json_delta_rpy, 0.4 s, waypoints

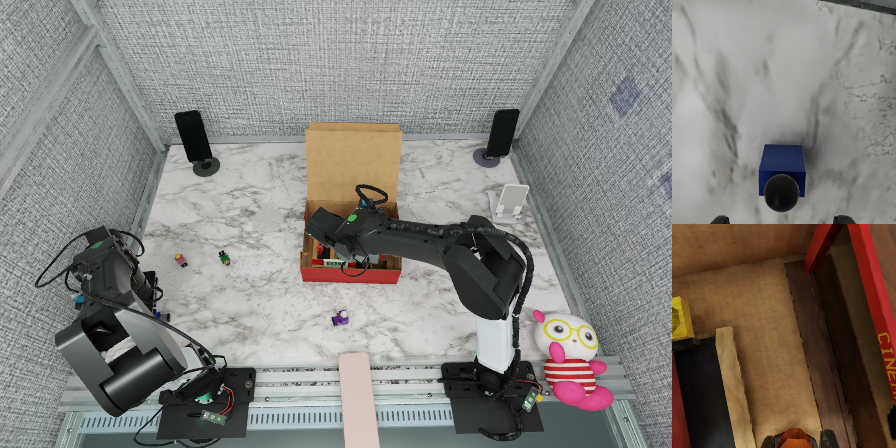R 306 -49 66, 50 -24 -83, -28 -95 11, 17. L 153 450 66, -3 16 -99, 98 18 -1, 46. Camera -144 30 856, 55 -1 -84, -2 -100 0

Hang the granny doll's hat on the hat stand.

{"right": {"position": {"x": 0.4, "y": -0.2, "z": -0.1}, "rotation": {"roll": -0.1, "pitch": -0.2, "yaw": 0.0}, "grip": 0.30}, "left": {"position": {"x": -0.2, "y": 0.3, "z": 0.1}, "rotation": {"roll": 0.1, "pitch": 0.1, "yaw": 0.0}, "grip": 0.48}}
